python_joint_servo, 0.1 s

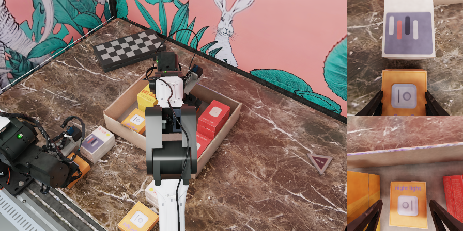R joints 39 136 112 -36 17 37, 478 19 43, 54 7 -84, -2 -100 -10, 83. L joints -81 73 28 -40 -30 -79, 110 142 21, 50 0 -87, -1 -100 -1, 62. Camera -98 -377 813, 52 39 -76, 60 -80 0
right.servo_j([0.688, 2.373, 1.954, -0.631, 0.291, 0.646])
right.gripper.move(0.083)
left.servo_j([-1.411, 1.271, 0.487, -0.703, -0.521, -1.376])
left.gripper.move(0.062)

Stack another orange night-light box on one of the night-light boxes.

right.servo_j([0.685, 2.399, 1.952, -0.619, 0.287, 0.645])
left.servo_j([-1.411, 1.272, 0.487, -0.703, -0.521, -1.378])
left.gripper.move(0.055)
